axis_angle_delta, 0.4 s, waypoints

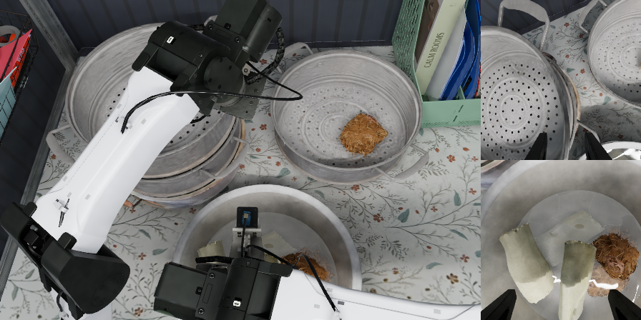R 153 63 137, 42 6 -90, 1 -100 -6, 92. L 418 94 266, 55 7 -83, -25 -94 -25, 38. Camera 3 1 793, 48 11 -87, 6 -99 -10

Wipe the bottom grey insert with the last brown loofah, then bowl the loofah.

right position: 0.2 -0.5 0.5; rotation: -0.07 -0.78 -0.62 1.1; gripper: 9.3
left position: 0.0 0.0 0.0; gripper: 3.8
